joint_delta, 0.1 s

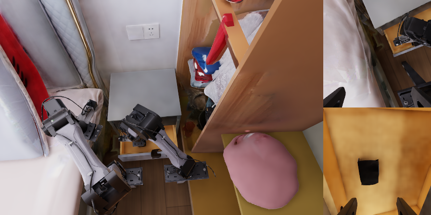R joints 49 133 55 -2 9 -42, 240 83 -157, 21 1 -98, 98 0 21, 55. L joints 35 63 69 -79 12 59, 185 255 207, 33 0 -95, -40 -91 -14, 91. Camera -111 -44 903, 47 -2 -88, -8 -100 -2

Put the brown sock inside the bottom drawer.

R501487490478502501501 L500500500500500500501
